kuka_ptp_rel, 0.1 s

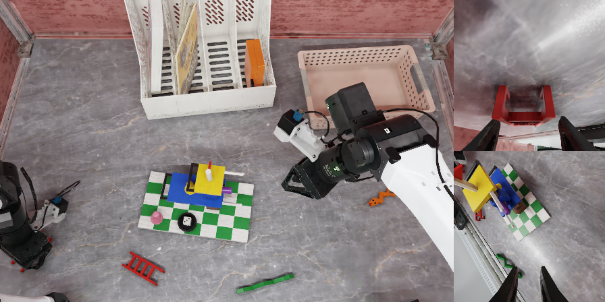R joints 20 86 74 -63 -31 -18, 261 -120 176, 3 54 -84, 67 -64 -39, 25. L joints 28 90 43 -54 -17 59, 144 431 19, -29 18 -94, -55 -83 1, 66. Camera 12 -6 847, 42 1 -91, 2 -100 -1

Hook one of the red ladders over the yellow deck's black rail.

R: GRIP(25.3)
L: PTP_REL {A1 -0.09, A2 0.00, A3 0.01, A4 -0.01, A5 0.02, A6 -0.07}
L: GRIP(64.7)
